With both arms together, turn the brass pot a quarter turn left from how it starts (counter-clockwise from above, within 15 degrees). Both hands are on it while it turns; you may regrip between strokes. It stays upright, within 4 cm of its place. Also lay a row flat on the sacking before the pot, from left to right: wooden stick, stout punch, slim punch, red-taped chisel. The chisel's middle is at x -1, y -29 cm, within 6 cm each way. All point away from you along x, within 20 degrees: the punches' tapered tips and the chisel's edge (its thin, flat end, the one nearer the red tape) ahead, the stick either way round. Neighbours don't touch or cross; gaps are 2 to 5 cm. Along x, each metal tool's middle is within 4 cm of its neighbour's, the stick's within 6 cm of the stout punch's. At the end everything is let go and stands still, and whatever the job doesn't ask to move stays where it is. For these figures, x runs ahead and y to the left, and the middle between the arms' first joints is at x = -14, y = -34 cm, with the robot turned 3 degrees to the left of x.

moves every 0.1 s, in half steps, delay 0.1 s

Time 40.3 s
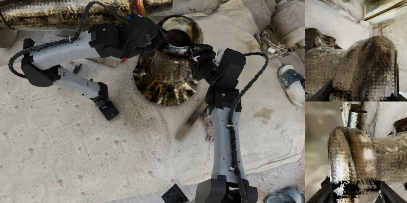C569 R534632353460529587517596476074 L508634369557553563561422510073

R518486506499508506490 L522484518512488496490
R518476506499508506490 L522482518509488493490
R519470508499508506490 L522482518507486492490
R520462510501508504490 L523480520507484492490
R528460516502506506490 L527476522509480493490
R536458523508506507490 L532474525514476492490
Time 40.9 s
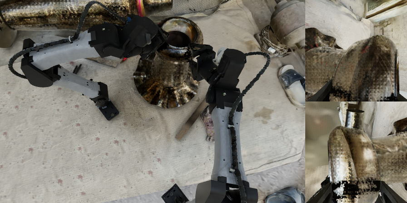C569 R533632352461533586517594472074 L508635368558555560561422513072

R546458530511504507490 L541472526517468492490
R557462537511504507490 L548474529518462494490
R564462544512504506490 L553474529519456492490
R565464548513506507490 L553476529522452493490
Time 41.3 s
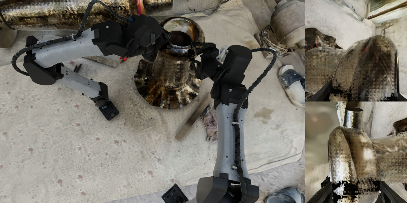C569 R536631353458535584518594470074 L510634367554557562561423518072

R561466546513506507490 L549478528522452493490
R556466545513506507490 L544480527521454491490
R548466542512506509490 L537482525521458491490
R541466536513506510490 L533484523523460490490
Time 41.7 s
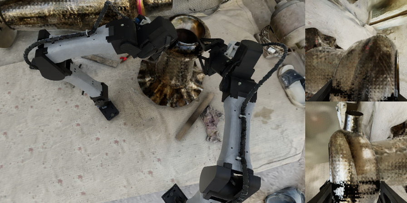C569 R543631357457535583519594471074 L515633368546558567560424524072

R535472531513508510490 L527488522523464490490
R529476528513508510490 L523494520523468490490
R527484528513508510490 L522502521523470490490
R527490528513508510490 L522508521523470490490
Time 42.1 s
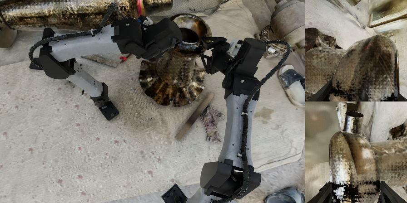C569 R544631358456535583520594471074 L516633368544558569559424526072

R527492528513508510490 L522510521523470490490
R527498528511508511490 L522516521523470490490
R527502528511508511490 L522522521523472490490
R525502526510510510490 L522522521520472490490
